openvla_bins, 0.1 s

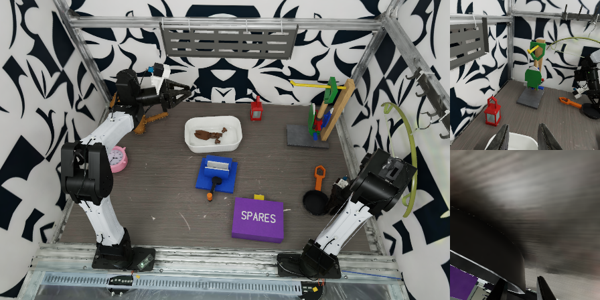R 387 224 941, -50 69 52, 83 56 3, 26. L -127 -196 847, 97 -19 15, 24 79 -57, 28. Camera 925, 0 -57 -82

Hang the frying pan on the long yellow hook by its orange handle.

128 128 128 128 128 128 73 128 128 128 128 128 128 79
